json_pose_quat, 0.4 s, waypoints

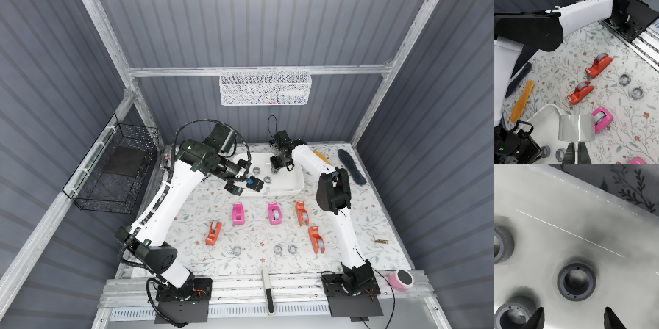R 534 -93 70, 36 14 -92, 38 -93 1, 46. L 220 30 359, -9 -77 -64, -72 49 -49, 4. Camera -121 66 886, 63 0 -77, -2 -100 -1
{"right": {"position": [0.534, -0.093, 0.070], "rotation": [0.034, -0.962, -0.189, -0.192], "gripper": 0.046}, "left": {"position": [0.220, 0.030, 0.359], "rotation": [0.203, 0.337, -0.840, 0.375], "gripper": 0.004}}

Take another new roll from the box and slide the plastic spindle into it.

{"right": {"position": [0.543, -0.091, 0.058], "rotation": [0.039, -0.960, -0.184, -0.206], "gripper": 0.045}, "left": {"rotation": [0.202, 0.336, -0.840, 0.375], "gripper": 0.000}}
